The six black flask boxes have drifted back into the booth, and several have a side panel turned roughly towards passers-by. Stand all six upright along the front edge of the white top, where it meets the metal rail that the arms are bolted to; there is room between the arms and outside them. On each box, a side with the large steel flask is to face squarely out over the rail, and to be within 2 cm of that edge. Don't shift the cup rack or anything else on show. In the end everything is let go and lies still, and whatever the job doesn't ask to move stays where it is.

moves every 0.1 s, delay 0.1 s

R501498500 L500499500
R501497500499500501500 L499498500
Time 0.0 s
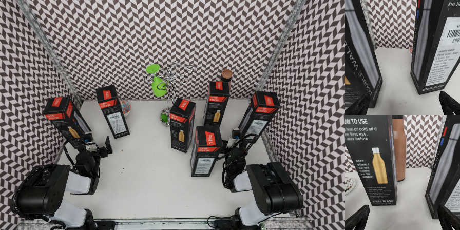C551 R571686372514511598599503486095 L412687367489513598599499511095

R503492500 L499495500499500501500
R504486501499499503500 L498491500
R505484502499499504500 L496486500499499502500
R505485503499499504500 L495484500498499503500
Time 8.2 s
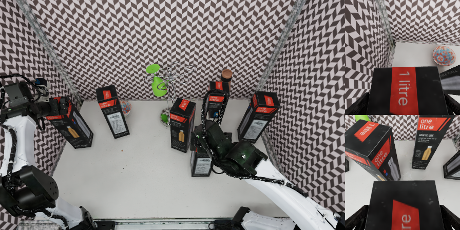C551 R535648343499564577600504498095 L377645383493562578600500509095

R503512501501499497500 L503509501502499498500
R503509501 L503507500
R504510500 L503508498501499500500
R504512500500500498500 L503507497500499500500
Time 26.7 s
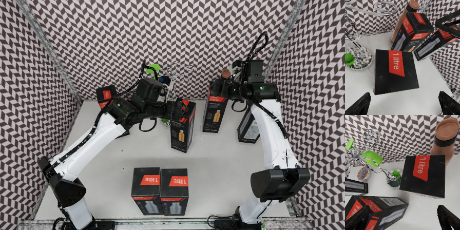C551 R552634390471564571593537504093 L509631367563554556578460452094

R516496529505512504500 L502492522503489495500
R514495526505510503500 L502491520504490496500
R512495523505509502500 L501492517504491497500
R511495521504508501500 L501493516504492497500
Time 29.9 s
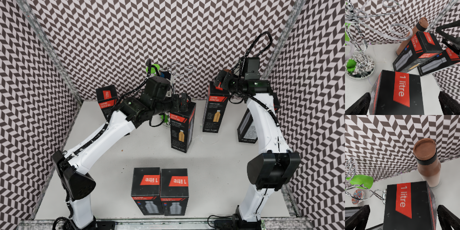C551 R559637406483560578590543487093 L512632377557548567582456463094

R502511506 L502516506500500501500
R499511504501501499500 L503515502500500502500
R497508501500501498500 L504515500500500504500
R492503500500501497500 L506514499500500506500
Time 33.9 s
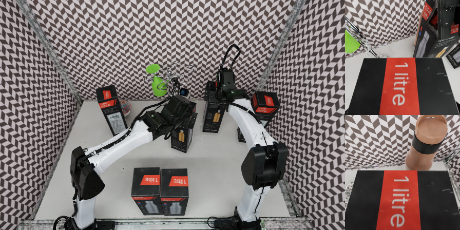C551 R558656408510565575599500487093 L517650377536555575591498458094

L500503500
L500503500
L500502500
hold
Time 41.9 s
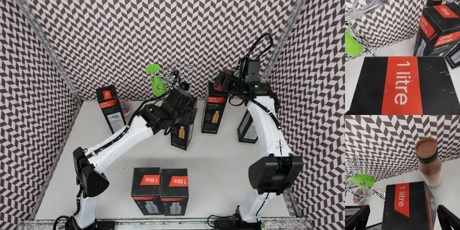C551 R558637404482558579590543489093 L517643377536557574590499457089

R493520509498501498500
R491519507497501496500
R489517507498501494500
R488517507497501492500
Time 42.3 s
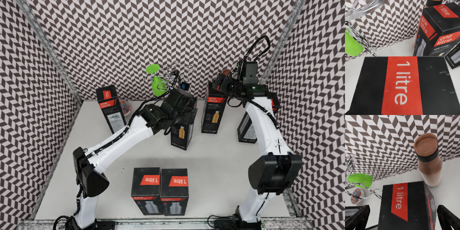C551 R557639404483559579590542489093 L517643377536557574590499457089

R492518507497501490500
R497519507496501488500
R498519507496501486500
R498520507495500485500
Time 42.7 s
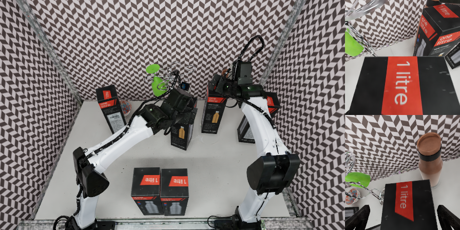C551 R555640404487560579592536488093 L517643377536557574590499457089

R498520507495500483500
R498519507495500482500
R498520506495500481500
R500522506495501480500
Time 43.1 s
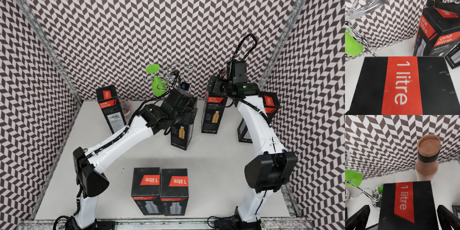C551 R555641405495562579596524487093 L517643377536557574590499457089

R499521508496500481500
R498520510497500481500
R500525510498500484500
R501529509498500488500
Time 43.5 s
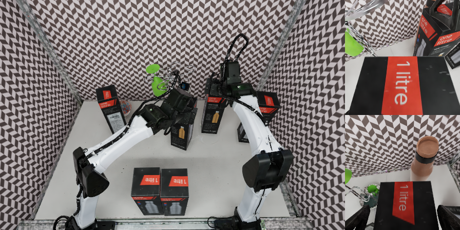C551 R555643405504562578599509488093 L517643377536557574590499457089

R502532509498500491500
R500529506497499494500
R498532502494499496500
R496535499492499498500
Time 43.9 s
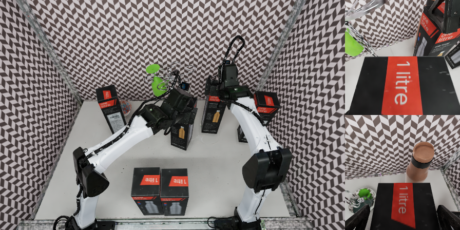C551 R557644408510558581599502487093 L517643377536557574590499457089

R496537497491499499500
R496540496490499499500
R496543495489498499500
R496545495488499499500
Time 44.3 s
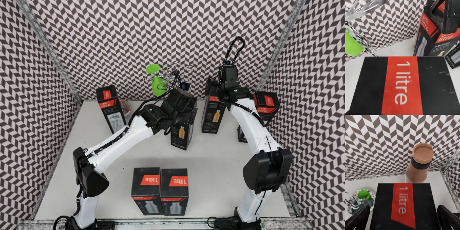C551 R557644408510556582599502486093 L517643377536557574590499457089

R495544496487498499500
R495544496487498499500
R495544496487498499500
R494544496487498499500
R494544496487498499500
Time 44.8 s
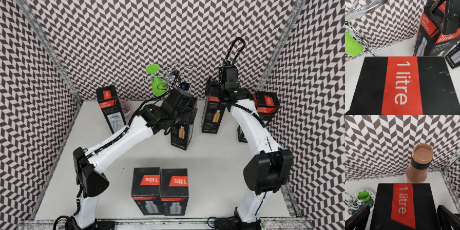C551 R557644408510555583599502486093 L517643377536557574590499457089

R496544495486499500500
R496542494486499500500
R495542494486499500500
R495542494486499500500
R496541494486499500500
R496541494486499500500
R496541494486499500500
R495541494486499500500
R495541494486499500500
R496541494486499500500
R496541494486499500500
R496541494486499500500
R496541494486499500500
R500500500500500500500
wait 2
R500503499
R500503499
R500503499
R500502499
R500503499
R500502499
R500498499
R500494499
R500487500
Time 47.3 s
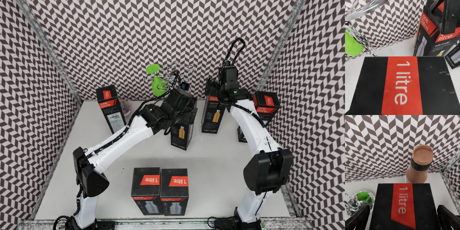C551 R557644408510555583599502487093 L517643377536557574590499457089

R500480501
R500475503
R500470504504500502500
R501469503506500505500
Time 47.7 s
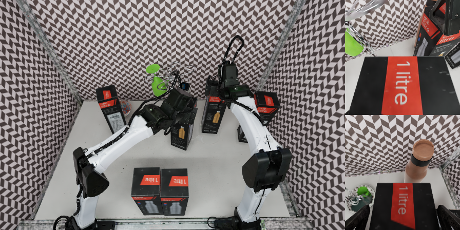C551 R557644406510561579599500487093 L517643377536557574590499457089

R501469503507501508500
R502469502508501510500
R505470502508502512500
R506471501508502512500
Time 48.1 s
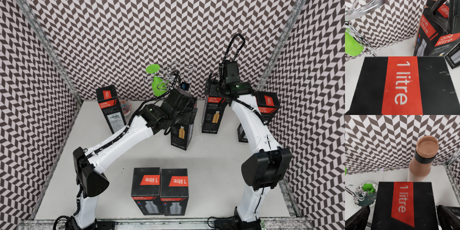C551 R556644405505563577599506489093 L517643377536557574590499457089

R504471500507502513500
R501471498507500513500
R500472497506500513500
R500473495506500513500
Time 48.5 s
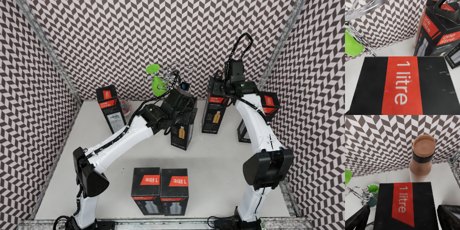C551 R557643405500564577598516487093 L517643377536557574590499457089

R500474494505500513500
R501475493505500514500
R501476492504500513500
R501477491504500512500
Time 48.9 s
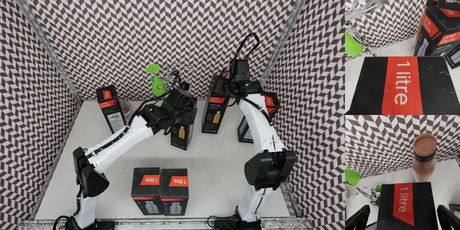C551 R557641405493564577595527487093 L517643377536557574590499457089

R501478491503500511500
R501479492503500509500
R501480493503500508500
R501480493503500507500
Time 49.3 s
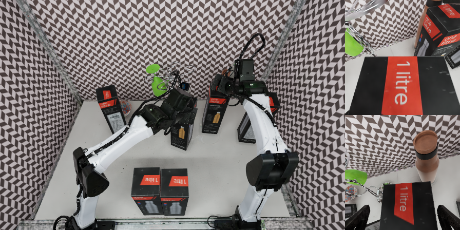C551 R557641403486565575593535487093 L517643377536557574590499457089

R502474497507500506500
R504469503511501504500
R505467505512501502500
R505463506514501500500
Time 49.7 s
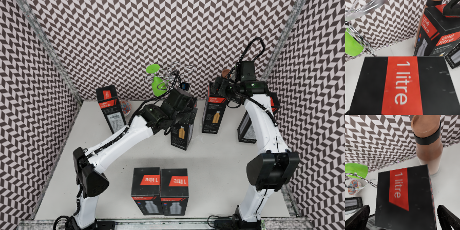C551 R556645400481569570590540484093 L517643377536557574590499457089

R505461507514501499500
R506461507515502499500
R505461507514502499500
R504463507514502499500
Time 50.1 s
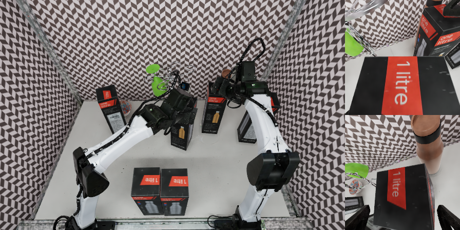C551 R557644400480568570590541485093 L517643377536557574590499457089

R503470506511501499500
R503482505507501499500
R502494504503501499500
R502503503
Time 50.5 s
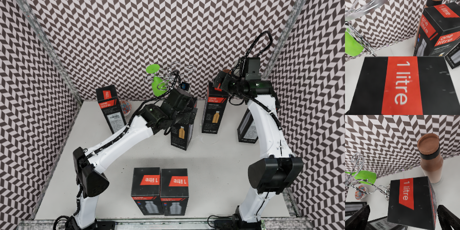C551 R557634401481560578590543489093 L517643377536557574590499457089

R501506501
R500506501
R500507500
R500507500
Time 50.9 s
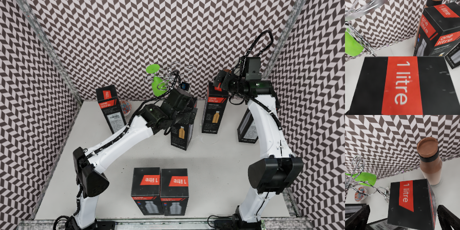C551 R557633402482559579590543489093 L517643377536557574590499457089

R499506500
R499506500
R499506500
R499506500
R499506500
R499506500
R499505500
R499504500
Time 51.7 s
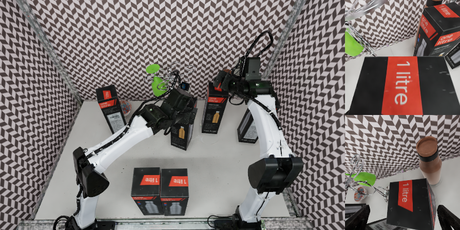C551 R557634402482560578590543488093 L517643377536557574590499457089

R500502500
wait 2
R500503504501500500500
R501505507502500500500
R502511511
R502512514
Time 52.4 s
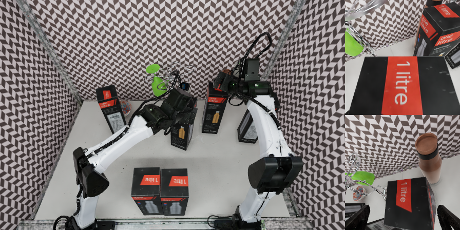C551 R558637402482561577590542488093 L517643377536557574590499457089

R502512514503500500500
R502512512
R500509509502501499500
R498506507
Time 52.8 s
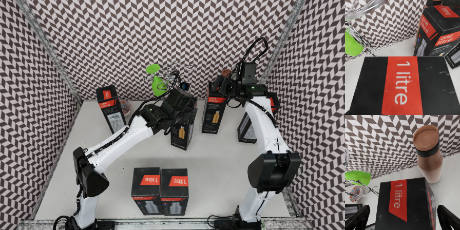C551 R558643404482562576590542487093 L517643377536557574590499457089

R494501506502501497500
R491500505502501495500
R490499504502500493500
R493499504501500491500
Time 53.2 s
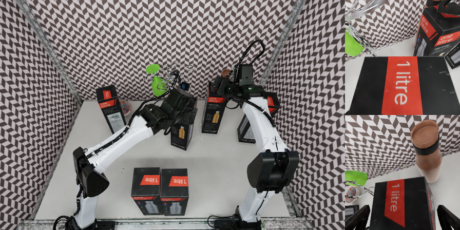C551 R557645405485563576591539486093 L517643377536557574590499457089

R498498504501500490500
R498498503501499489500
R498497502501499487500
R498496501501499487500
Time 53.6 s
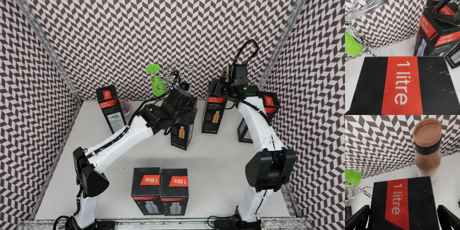C551 R556647405491564576594531485093 L517643377536557574590499457089

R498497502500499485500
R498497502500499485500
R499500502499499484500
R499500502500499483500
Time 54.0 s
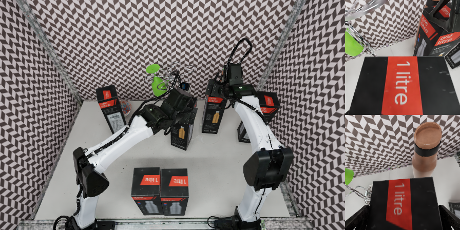C551 R556648406499566576597519485093 L517643377536557574590499457089

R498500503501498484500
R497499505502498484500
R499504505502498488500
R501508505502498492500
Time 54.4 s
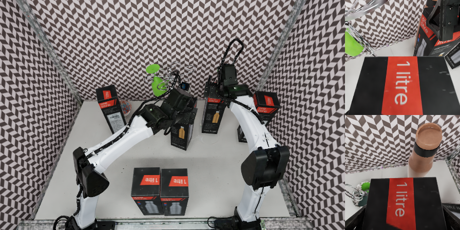C551 R556649406508566575599505486093 L517643377536557574590499457089

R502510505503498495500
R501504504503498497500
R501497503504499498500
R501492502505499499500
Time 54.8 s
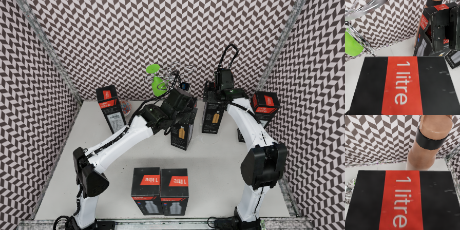C551 R556656406510568573599500487093 L517643377536557574590499457089

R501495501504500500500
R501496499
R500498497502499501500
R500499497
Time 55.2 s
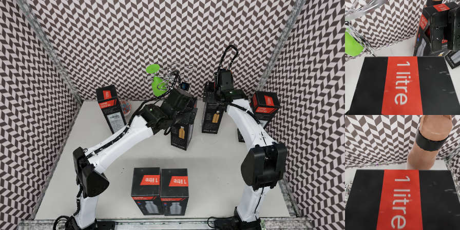C551 R556657406510566574599500487093 L517643377536557574590499457089

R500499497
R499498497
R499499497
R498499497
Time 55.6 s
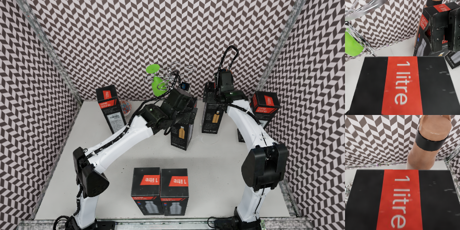C551 R556657406510565575599500487093 L517643377536557574590499457089

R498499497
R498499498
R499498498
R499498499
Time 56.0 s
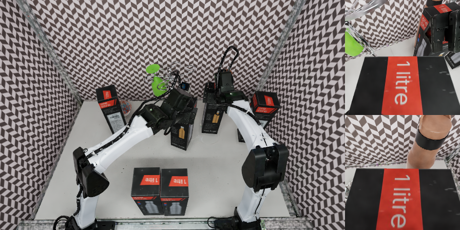C551 R556657406510566575599500487093 L517643377536557574590499457089

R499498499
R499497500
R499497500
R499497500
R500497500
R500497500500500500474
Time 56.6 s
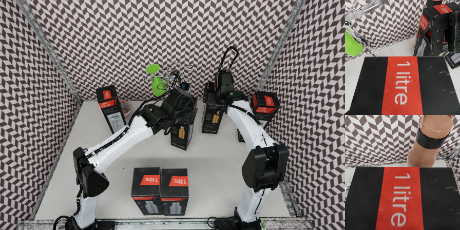C551 R556657406509566575599500488093 L517643377536557574590499457089

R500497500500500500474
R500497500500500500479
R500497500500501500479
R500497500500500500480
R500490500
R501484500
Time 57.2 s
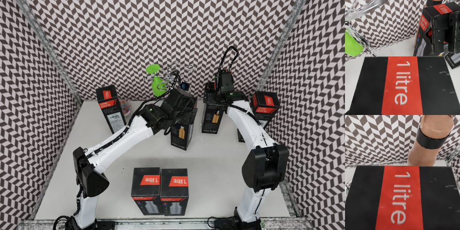C551 R556657405509566574599500488089 L517643377536557574590499457089

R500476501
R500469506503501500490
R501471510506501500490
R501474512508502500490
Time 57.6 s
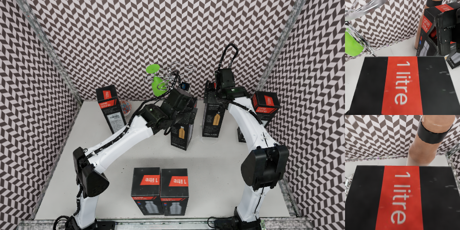C551 R555655402508572569599499489089 L517643377536557574590499457089

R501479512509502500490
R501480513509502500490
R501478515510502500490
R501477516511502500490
